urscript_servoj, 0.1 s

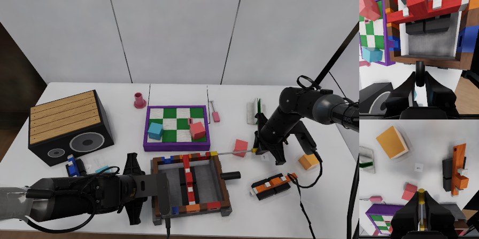R joints 6 102 -63 7 53 84, 316 -256 76, -1 11 -99, -99 -13 0, 14. L joints -59 87 -38 34 31 -2, 197 89 79, 36 -13 -92, -93 -12 -35, 21. Camera 3 -16 637, 61 1 -79, 1 -100 0
servoj([0.0969, 1.7793, -1.0926, 0.1171, 0.9300, 1.4615]) # right
rq_move(220) # right
servoj([-1.0377, 1.5112, -0.6553, 0.5889, 0.5490, -0.0338]) # left
rq_move(200) # left

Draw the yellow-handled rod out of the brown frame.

servoj([0.0639, 1.7820, -1.1058, 0.1170, 0.9502, 1.4288]) # right
rq_move(255) # right
servoj([-1.0358, 1.5175, -0.6581, 0.5759, 0.5585, -0.0200]) # left
rq_move(255) # left
